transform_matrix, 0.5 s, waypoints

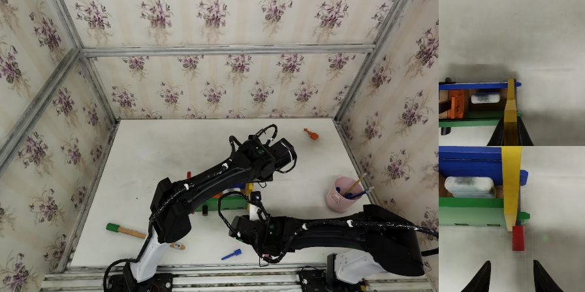R 195 -69 65, 70 3 -72, 6 -100 2, 46. L 302 -62 189, 51 1 -86, 3 -100 1, 12. Camera -149 59 875, 64 -2 -77, -2 -100 0
right matrix: 0.714 0.058 0.698 0.195 0.055 -0.998 0.027 -0.069 0.698 0.019 -0.716 0.065; gripper: 0.046
left matrix: 0.859 0.025 0.512 0.302 0.025 -1.000 0.007 -0.062 0.512 0.007 -0.859 0.189; gripper: 0.012

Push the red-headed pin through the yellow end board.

right matrix: 0.682 0.202 0.703 0.128 0.160 -0.979 0.125 -0.105 0.713 0.027 -0.700 0.106; gripper: 0.047
left gripper: 0.000
